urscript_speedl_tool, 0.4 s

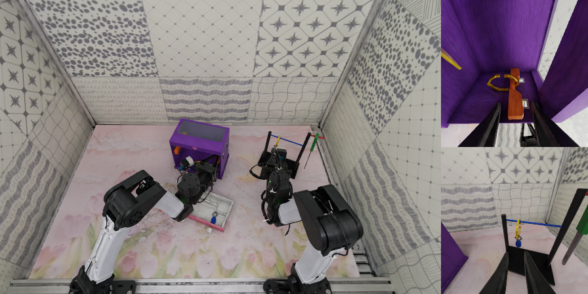R 214 724 537, 18 8 98, 98 1 -18, 25. L -14 767 552, 47 -1 88, 0 -100 -1, 49. Camera 884, 0 78 63, 100 -1 0

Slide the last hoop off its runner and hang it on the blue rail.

speedl(in_tool([0.000, -0.001, -0.001, 0.00, 0.00, 0.00]), a=5) # right
rq_move(186) # right
speedl(in_tool([0.000, -0.001, 0.000, 0.01, 0.00, 0.00]), a=5) # left
rq_move(119) # left
